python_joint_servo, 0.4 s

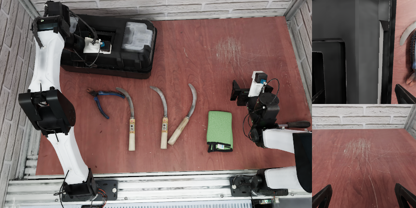R joints 3 89 17 52 3 1, 376 -302 92, 93 -3 -36, -2 -100 1, 95. L joints 5 130 128 -74 23 103, 495 282 156, 23 -37 -90, -95 13 -30, 95. Camera 10 50 915, 33 1 -94, -3 -100 -2
right.servo_j([0.044, 1.552, 0.292, 0.910, 0.059, 0.017])
right.gripper.move(0.095)
left.servo_j([0.084, 2.268, 2.227, -1.298, 0.393, 1.798])
left.gripper.move(0.095)

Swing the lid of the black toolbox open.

left.servo_j([0.085, 2.324, 2.281, -1.258, 0.400, 1.808])
